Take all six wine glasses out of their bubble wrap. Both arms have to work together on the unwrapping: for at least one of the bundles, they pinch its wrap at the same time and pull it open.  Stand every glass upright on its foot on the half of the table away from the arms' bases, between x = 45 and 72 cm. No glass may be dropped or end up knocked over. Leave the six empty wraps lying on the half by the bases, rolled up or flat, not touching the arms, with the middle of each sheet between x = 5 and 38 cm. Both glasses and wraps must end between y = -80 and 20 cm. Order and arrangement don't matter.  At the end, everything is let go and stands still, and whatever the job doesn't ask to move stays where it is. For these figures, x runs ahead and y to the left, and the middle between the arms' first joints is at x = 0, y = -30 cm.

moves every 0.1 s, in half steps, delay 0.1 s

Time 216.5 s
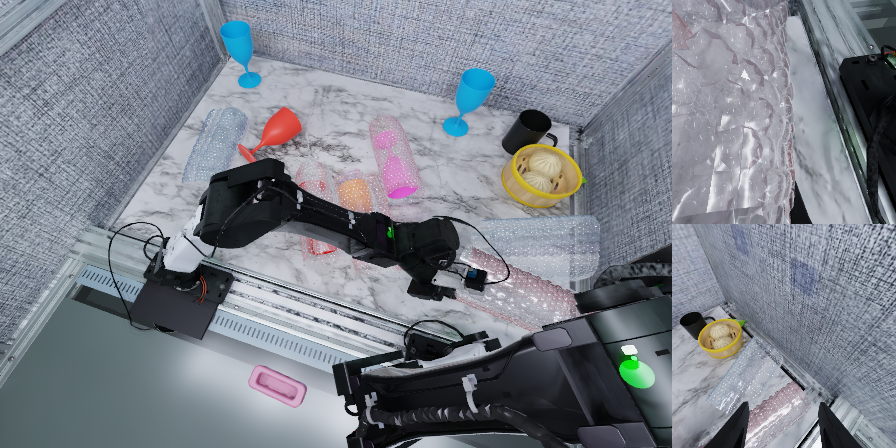C563 R598579277577548541547501412050 L565665290569563465455500411001

R509468508506498487500 L494504496498500501540
R509468508506498487500 L495504497498500501540
R509468508506498487500 L495504497498500501528
R507468510506496487500
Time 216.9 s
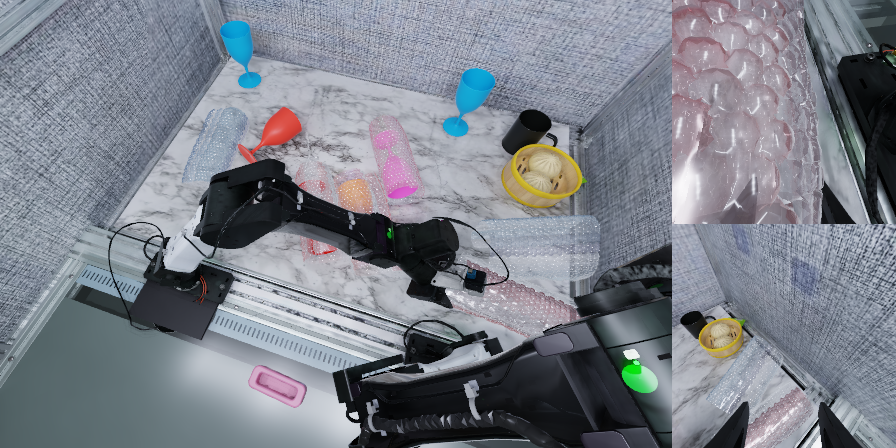C563 R598579277577548541547501412050 L565665289569563465455500411040

R507468510506496487500
R507468510506496486500
R509468510506496487500
R509468510506498487500 L500496500
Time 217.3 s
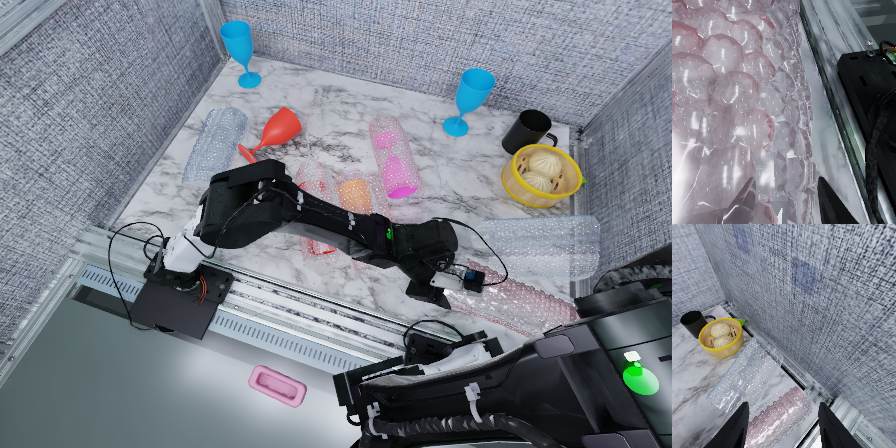C563 R598579277577548542547500412050 L564666289568564464455499411042

R509468508508498487500 L502494499499500498509
R509468510508498487500 L502494499499500498509
R509466510508498487500 L502494499500500500505
R509466510506498486500 L500496500
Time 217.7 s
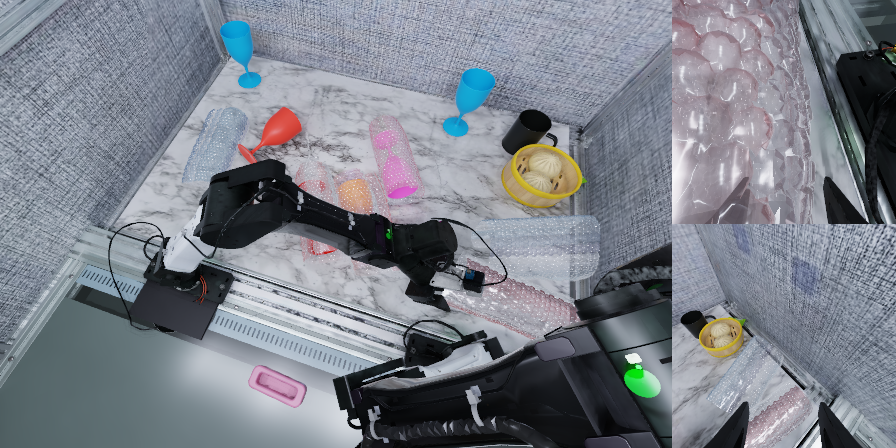C563 R598579277577548541547501412050 L564666289568564464455498411051

R509466510506496486500 L500496500
R509466508508498485500 L500494500
R511466507508500485500 L488490508
R511466507508498487500 L475484514
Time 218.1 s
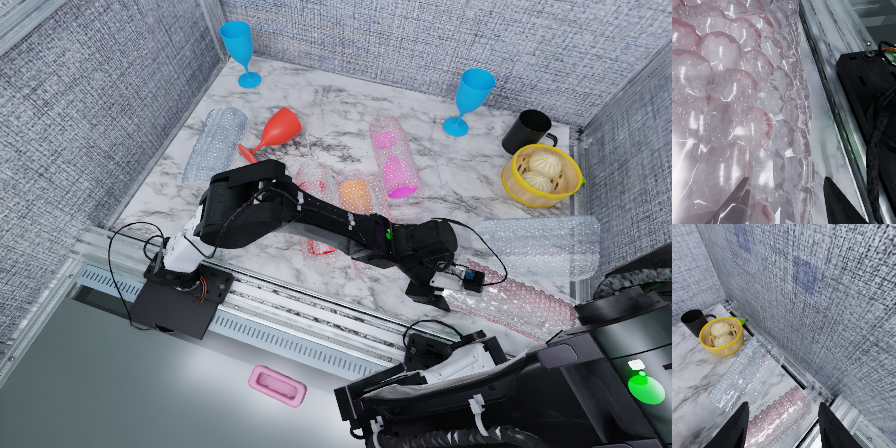C563 R598579277577548542548500412050 L564666289568564464455498411051

R509466510508498485500 L457474524
R509466510508498485500 L449448531502502493500
R509466510508496485500 L459394536502500487500
R509466510508498487500 L474358536503500484500
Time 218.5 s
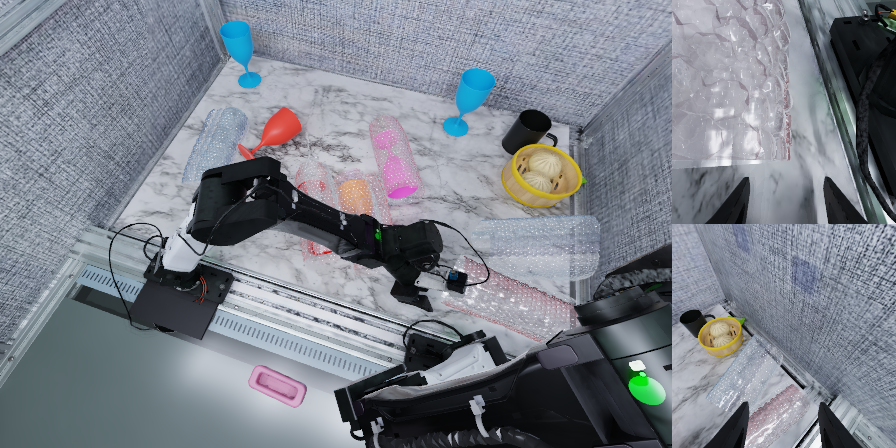C563 R598579277577549541547500412050 L555670290564567463455494411051

R509466510508498487500 L474370548503494491500
R509466510508498487500 L461404561503488501500
R509466510508496485500 L449442577502482512500
R509466510508496485500 L439464585500478519500
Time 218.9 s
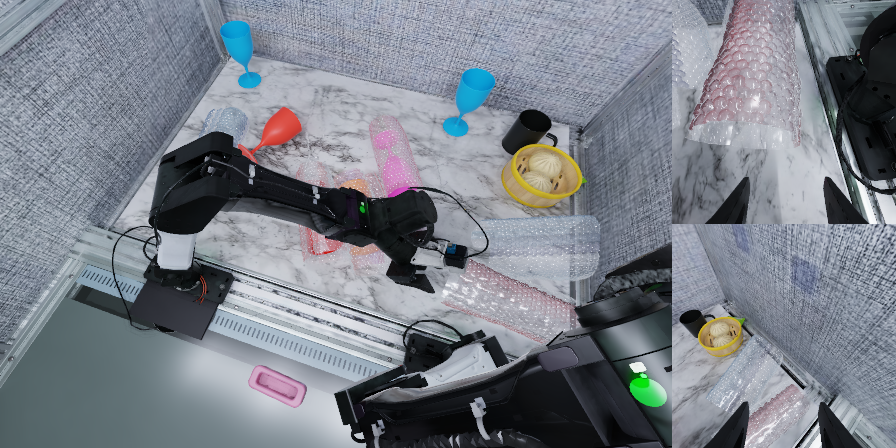C563 R598579277577549541547500412050 L553652297569564466458497409051

R509466510508496485500 L432470583499476523500
R509466510508496485500 L431466581500474521500
R508466512508496485500 L431462581500474519500
R507466515508494485500 L430464581502472518500
